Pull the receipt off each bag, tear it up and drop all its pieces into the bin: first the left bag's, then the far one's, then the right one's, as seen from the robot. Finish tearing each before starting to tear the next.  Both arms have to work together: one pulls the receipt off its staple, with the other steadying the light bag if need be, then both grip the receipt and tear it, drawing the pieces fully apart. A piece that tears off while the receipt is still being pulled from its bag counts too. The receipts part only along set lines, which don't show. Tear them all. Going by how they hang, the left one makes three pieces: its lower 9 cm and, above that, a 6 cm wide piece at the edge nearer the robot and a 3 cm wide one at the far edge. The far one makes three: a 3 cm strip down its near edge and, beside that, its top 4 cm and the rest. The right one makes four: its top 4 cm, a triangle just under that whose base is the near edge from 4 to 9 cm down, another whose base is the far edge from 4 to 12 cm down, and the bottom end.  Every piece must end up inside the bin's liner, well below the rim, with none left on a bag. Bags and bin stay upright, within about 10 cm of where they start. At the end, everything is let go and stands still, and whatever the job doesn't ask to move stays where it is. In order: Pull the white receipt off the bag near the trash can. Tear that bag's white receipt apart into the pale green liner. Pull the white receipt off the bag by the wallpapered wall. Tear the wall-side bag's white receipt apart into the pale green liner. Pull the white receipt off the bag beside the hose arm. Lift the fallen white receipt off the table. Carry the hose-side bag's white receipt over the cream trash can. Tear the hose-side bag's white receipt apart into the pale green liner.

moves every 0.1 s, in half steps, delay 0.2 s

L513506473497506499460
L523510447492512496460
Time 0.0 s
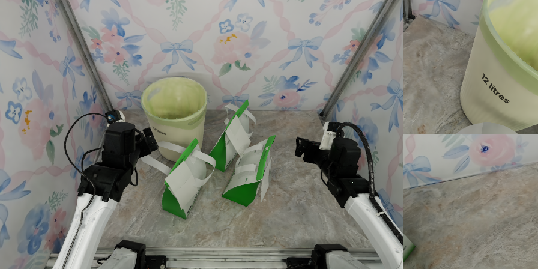C551 R598658374503536593598519489092 L448640360486550585594479528092

L534516422490520495460
L538520413487522493471
L540528412484524495480
L543538415482526495494
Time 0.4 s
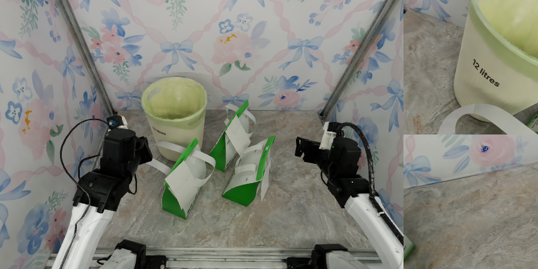C551 R598658374503536593598519489092 L453639351495551586595477520030

L538538415480526496500
L537540415480528498500
L529536420482526497500
L525532425486524496500
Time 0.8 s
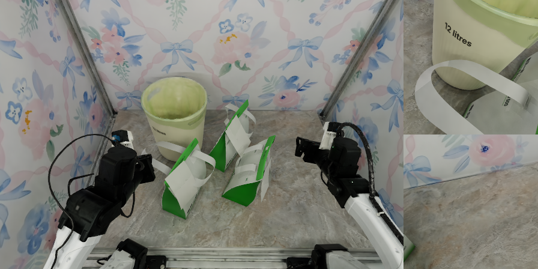C551 R598658374503536593598519489092 L461642338511555583596474504025

L520534435487522498500
L518538442487520500500
L516546451488518502500
L515550455489518504500
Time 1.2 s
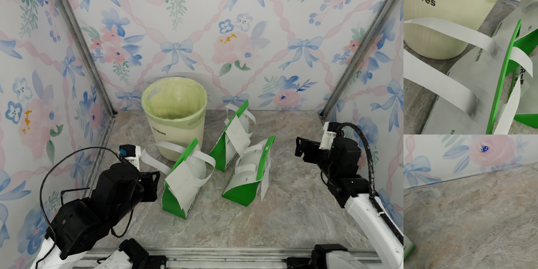C551 R598658374503536593598519489092 L467645327528559576595471488025

L518550469494514500500
L523546480497512497500
L526548488499510498500
L525540494501508497500
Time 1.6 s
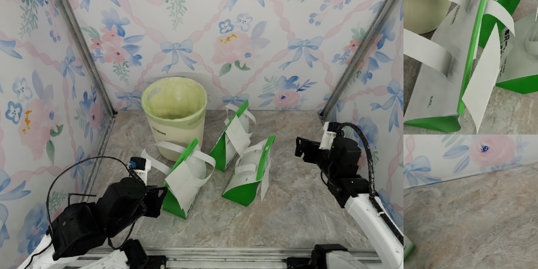C551 R598658374503536593598519489092 L472654321538563568593470476025

L522532497503506497500
L515524502504502499500
L509518503503502501500
L508516504
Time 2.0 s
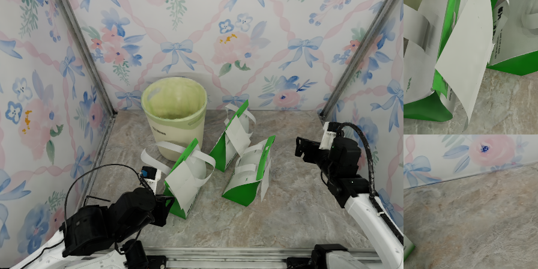C551 R598658374503536593598519489092 L476662319541565563591471470025

L505514503503500503500
L504516501501502504500
L503512501
L503514503501500504500
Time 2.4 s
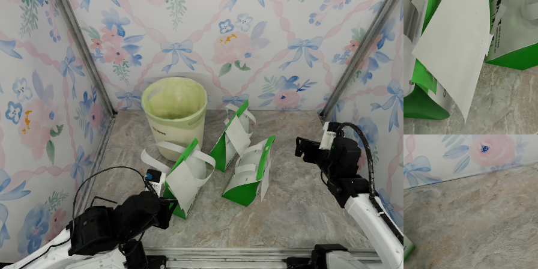C551 R598658374503536593598519489092 L478665318542566562591472468025

L504516501
L503510501
L501506504
L498498507
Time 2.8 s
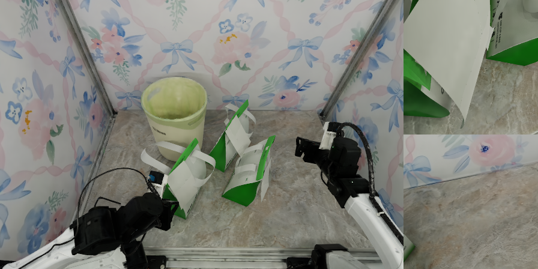C551 R598658374503536593598519489092 L479667318542568561591474467025

L496498508
L495498506
L495500506
L495500506
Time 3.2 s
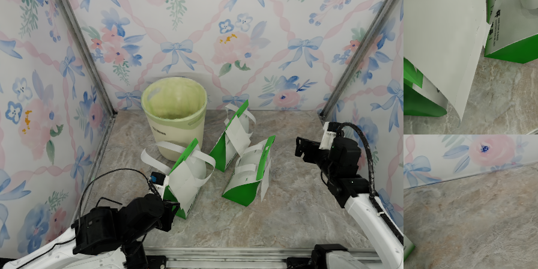C551 R598658374503536593598519489092 L479667318542567561591473467025

L497500503
hold
hold
hold
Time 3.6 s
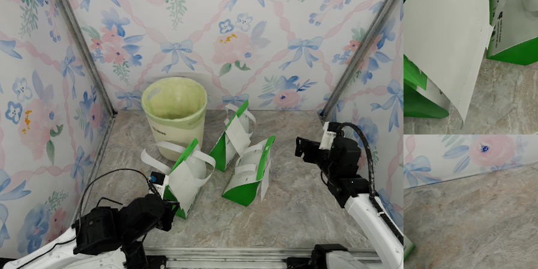C551 R598658374503536593598519489092 L479667318541567562591474468025

hold
hold
L508508500511514501500
L517518501521528502500
L523534501530536508500
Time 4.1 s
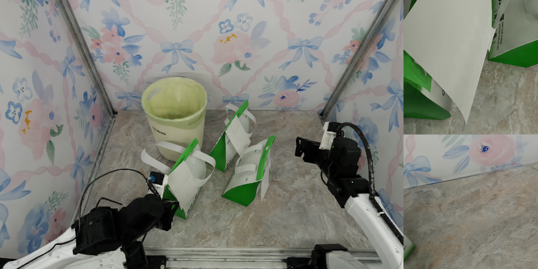C551 R598658374503536593598519489092 L479667319541566563591474467025

L528540502533542513500
L537530505535538510500
L541518510535532504500
L542510520532524496500
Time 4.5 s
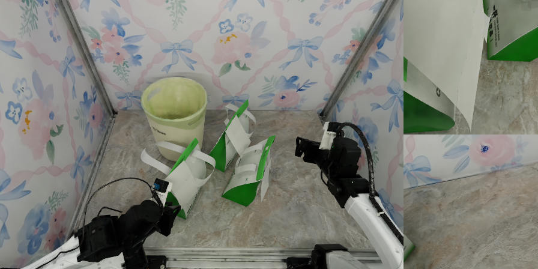C551 R598658374503536593598519489092 L480676319547560565586485452025

L540508527532516488500
L532510528527510487500
L528506523524510488500
L523490514518508490500
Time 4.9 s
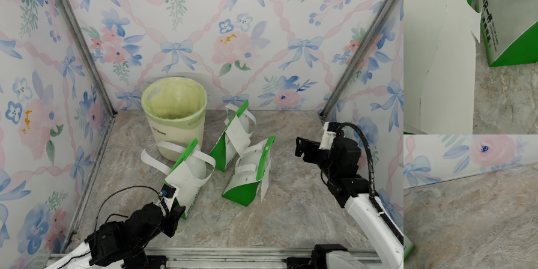C551 R598658374503536593598519489092 L483683323551551569583492445025

L519486509510508493500
L518488503505506496500
L515492500501506497476
L512498498500506500476
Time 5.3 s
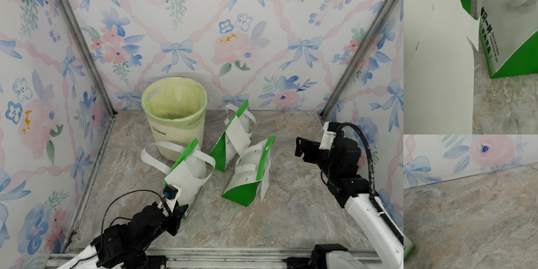C551 R598658374503536593598519489092 L485683326553545572583492444024

L510500499500506500491
L510498497
L510498497
L510498497
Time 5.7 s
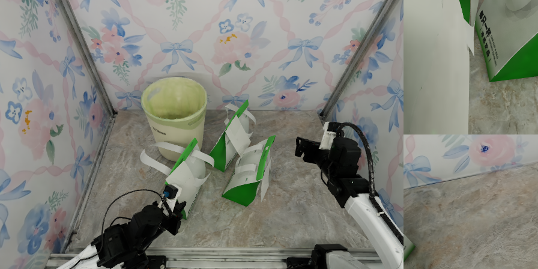C551 R598658374503536593598519489092 L485683326553545572583492444000

L508506498
L508512498
L504514499
L503516497
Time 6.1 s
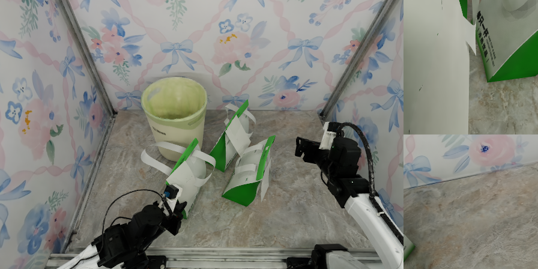C551 R598658374503536593598519489092 L486684326554545571582492443000

L501520496
L500520494
L498524494
L498522494
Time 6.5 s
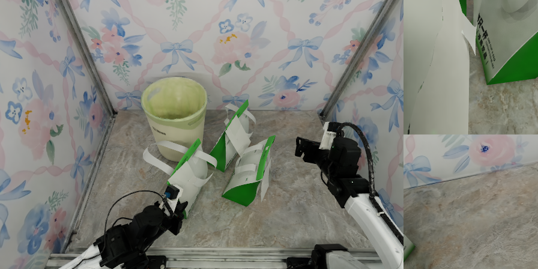C551 R598658374503536593598519489092 L487685326554544572582492443000

L498514494
L497506497
hold
hold
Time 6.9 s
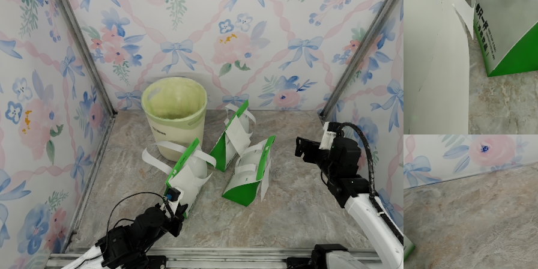C551 R598658374503536593598519489092 L487688326554545571581493442000

hold
hold
hold
hold
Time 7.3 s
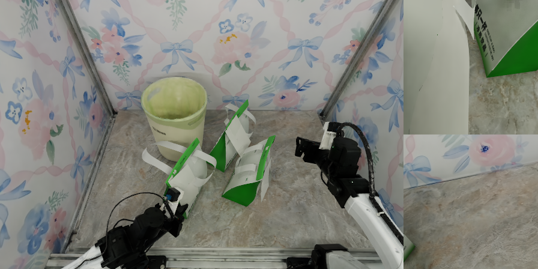C551 R598658374503536593598519489092 L487687325555544571581492442000

L499504498
L499504498
hold
hold
